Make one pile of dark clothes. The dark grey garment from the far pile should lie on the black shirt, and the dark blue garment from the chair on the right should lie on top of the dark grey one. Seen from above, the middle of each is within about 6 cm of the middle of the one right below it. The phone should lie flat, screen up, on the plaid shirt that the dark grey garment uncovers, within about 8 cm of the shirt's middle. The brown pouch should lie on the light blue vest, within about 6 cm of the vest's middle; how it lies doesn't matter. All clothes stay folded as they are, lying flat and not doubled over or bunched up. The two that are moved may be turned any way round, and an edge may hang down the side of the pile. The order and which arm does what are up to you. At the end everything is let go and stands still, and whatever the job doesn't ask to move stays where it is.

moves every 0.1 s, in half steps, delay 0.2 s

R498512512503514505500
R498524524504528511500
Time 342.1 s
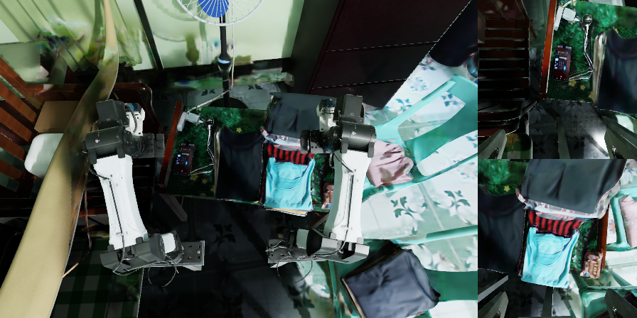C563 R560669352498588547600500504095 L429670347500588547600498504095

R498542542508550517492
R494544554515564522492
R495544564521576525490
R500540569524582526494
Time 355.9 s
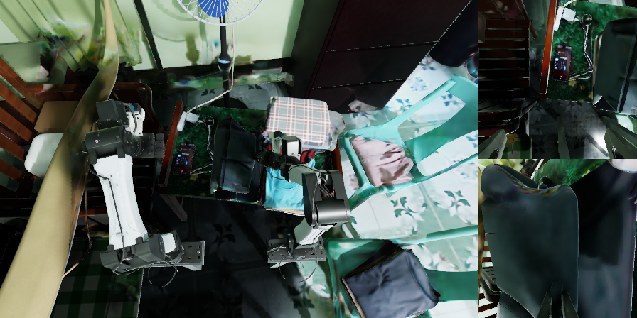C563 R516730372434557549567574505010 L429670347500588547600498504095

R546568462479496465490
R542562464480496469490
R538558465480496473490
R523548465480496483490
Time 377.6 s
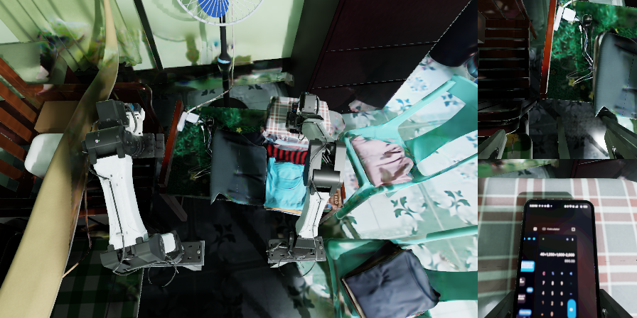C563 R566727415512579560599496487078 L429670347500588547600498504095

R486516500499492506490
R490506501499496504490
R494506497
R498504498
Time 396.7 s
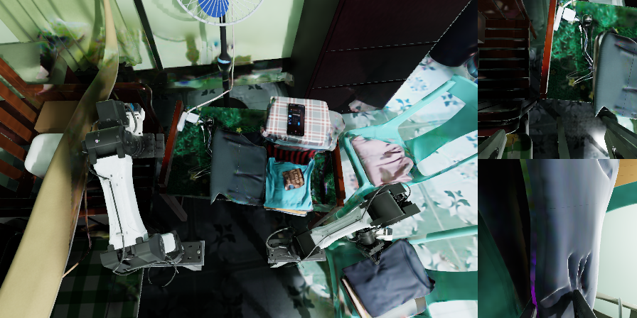C563 R634765274538558428526418448031 L429670347500588547600498504095

R504480499498500498474
R504482499498500498476
R504482499498500498476
R504482501498500498477
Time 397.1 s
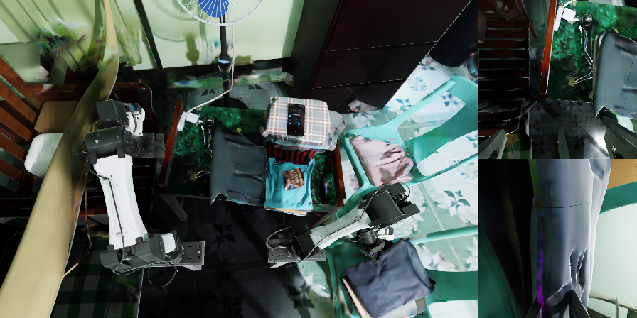C563 R635763274539557428526418449024 L429670347500588547600498504095

R504484501
R504486501
R504492501
R504494501
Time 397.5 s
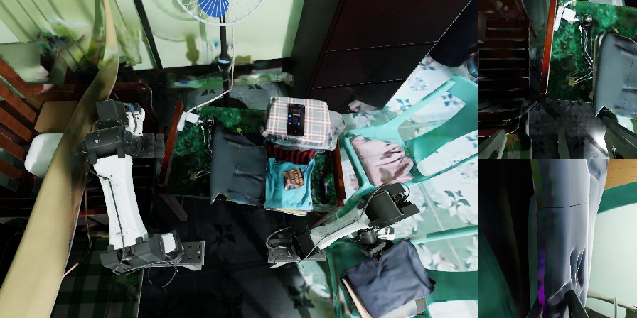C563 R635762274539557428526418449023 L429670347500588547600498504095

R502496500
R502496500
R502496500
hold
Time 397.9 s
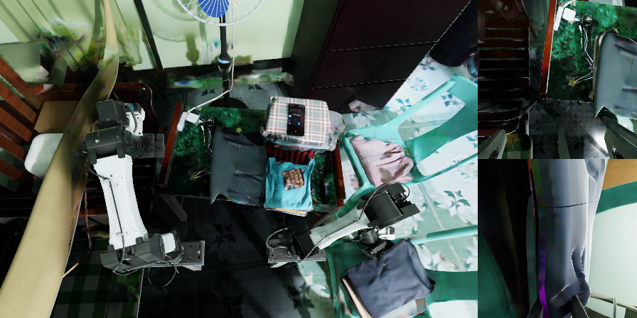C563 R635762274539557428526418449023 L429670347500588547600498504095

hold
hold
hold
hold
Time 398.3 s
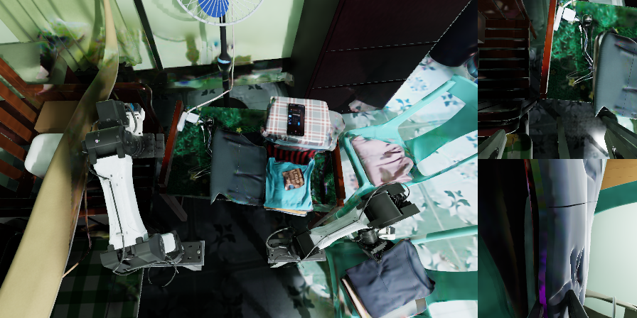C563 R635761273539556427526417450022 L429670347500588547600498504095

hold
hold
hold
hold
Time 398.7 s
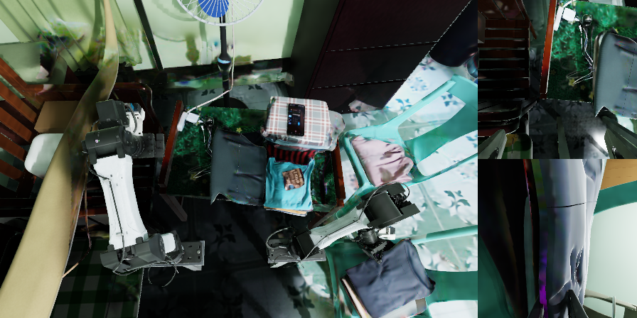C563 R635761273539556427526417450022 L429670347500588547600498504095

hold
hold
hold
hold
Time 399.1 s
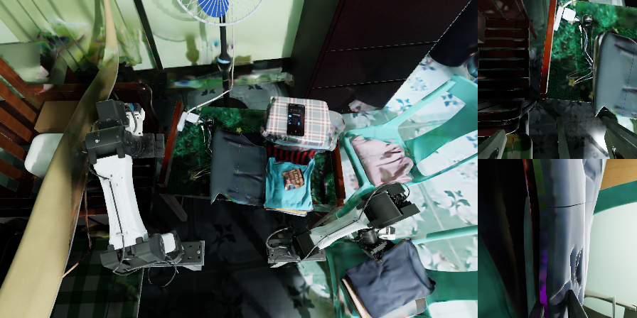C563 R635761273539556427526417450022 L429670347500588547600498504095

hold
hold
hold
hold
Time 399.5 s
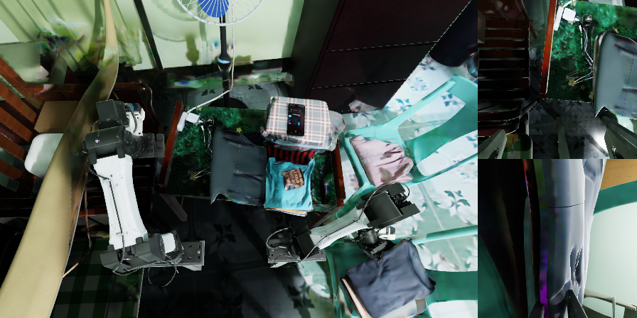C563 R635761273539556427526417450021 L429670347500588547600498504095

hold
hold
hold
hold
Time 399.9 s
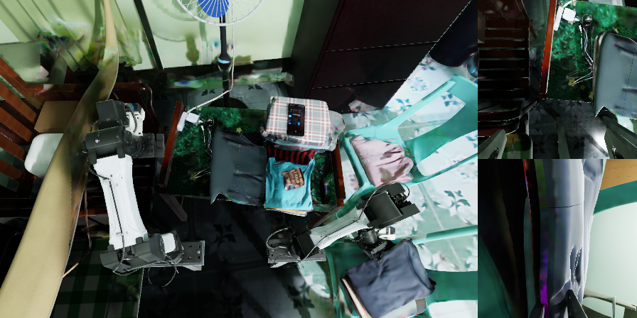C563 R635761273539556427526417450021 L429670347500588547600498504095

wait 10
R500496500
R500488500500500500490
R500472500498500498490
R500460502
R500440500494500497490
R498426498490500497490
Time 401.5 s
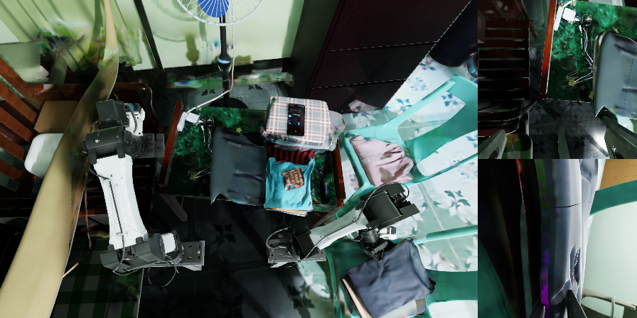C563 R635759273540556427525417450020 L429670347500588547600498504095

R498410498486500498490
R498400498482498497490
R502388498478494497490
R510378501477492494490
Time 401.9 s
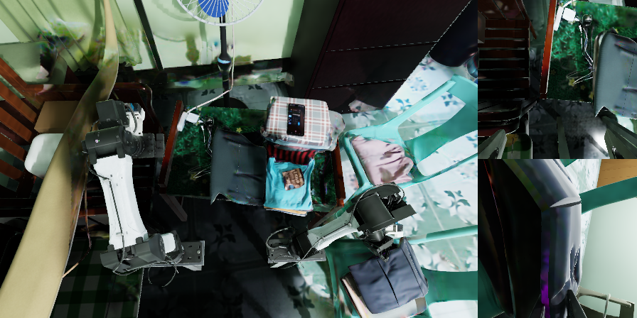C563 R636748274541555427523416450020 L429670347500588547600498504095

R516378502477490494490
R519380505475490494490
R518396503474490496490
R514408502476492496490
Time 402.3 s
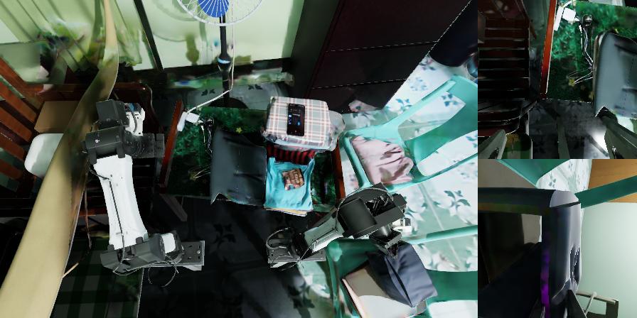C563 R636732275546550427522414455020 L429670347500588547600498504095

R512424500478494497490
R512434502482496495490
R512450500484498496490
R512460500487500494490
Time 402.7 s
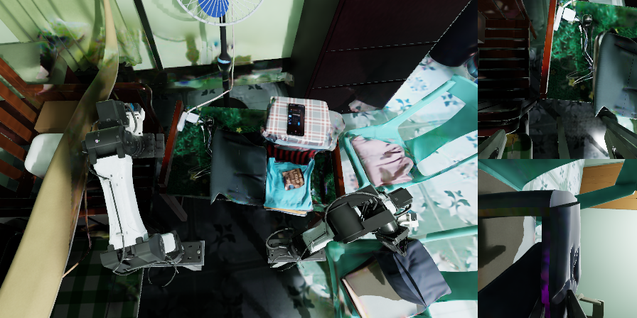C563 R637722276550546426524411461020 L429670347500588547600498504095

R512468500489500494490
R512468500489500492490
R512468502491500493490
R512470500491502493490
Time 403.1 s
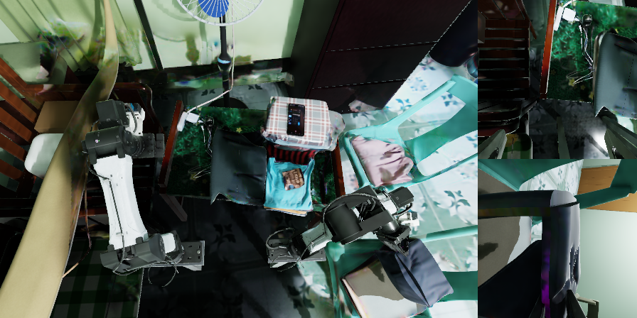C563 R637720276550545426525410463020 L429670347500588547600498504095

R512472502493502491490
R508480499495502493490
R502492498
hold
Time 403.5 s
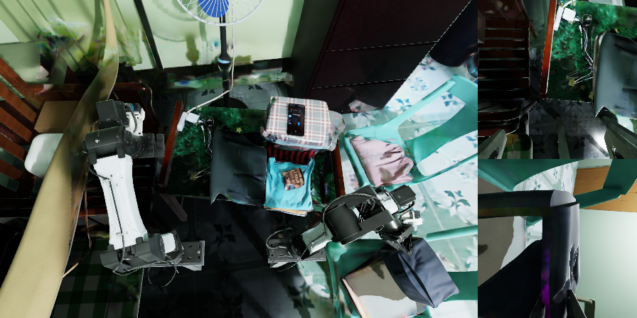C563 R639717276551541424523409466020 L429670347500588547600498504095

hold
hold
hold
hold
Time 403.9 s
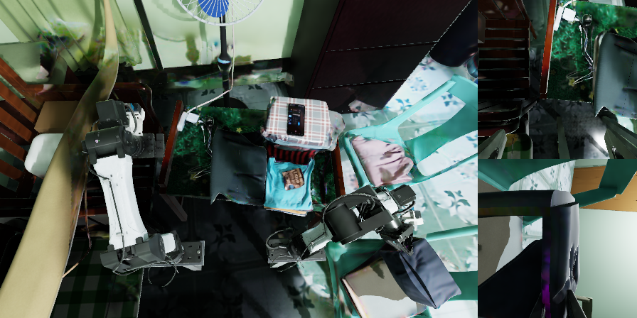C563 R639716275551539423522408467020 L429670347500588547600498504095

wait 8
R497500506502496500490
R495496509502494500490
R487492518502486498490
R480492527502480500490
R468490538500472502490
R465488547500466502490
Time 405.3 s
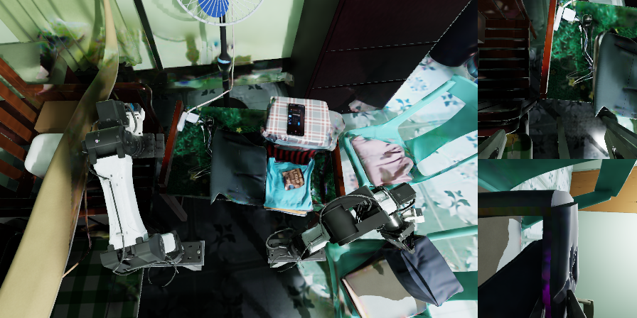C563 R638714277554538425520408467020 L429670347500588547600498504095

R455484560500458500490
R450478567502450500490
R441472582502440498490
R436466594500434498490
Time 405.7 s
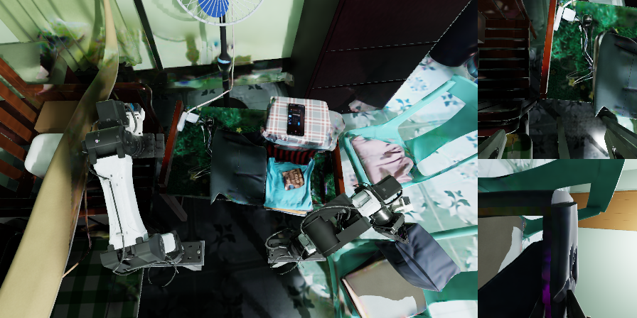C563 R632709285568536437522407471020 L429670347500588547600498504095

R424464604500428498490
R415468607500424500490
R405478597497428504490
R402488589495432505490
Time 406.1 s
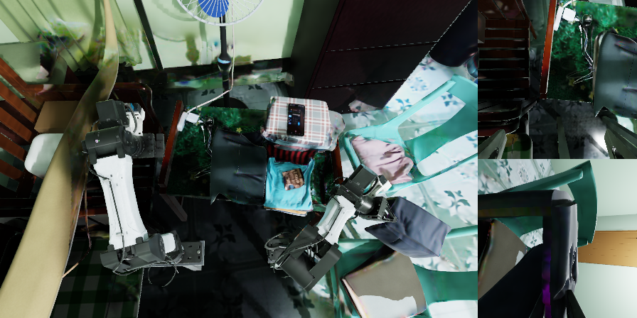C563 R621698301589532467524406474020 L429670347500588547600498504095

R404498577495440507490
R405494567497446506490
R407486557504454503490
R408478551510460501490
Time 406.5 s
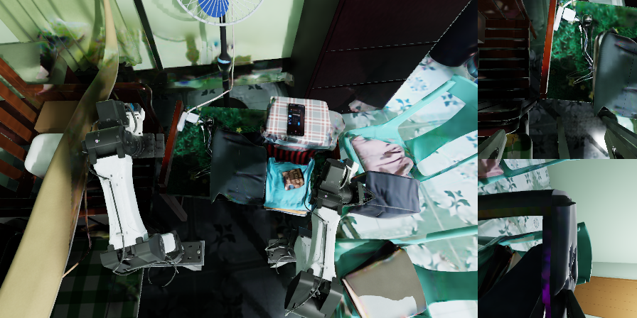C563 R605693318595531506532407483019 L429670347500588547600498504095

R408480545512464502490
R409482543514466502490
R400482544516464502490
R394484547516462504490
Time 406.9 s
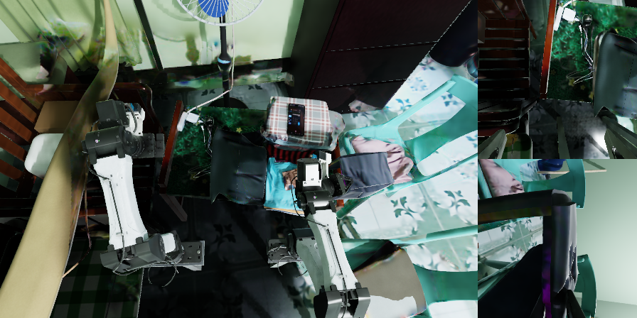C563 R588689329588531536538408487019 L429670347500588547600498504095

R382486545519462507490
R376488544525462508490
R371496537527464512490
R372504532528468514490
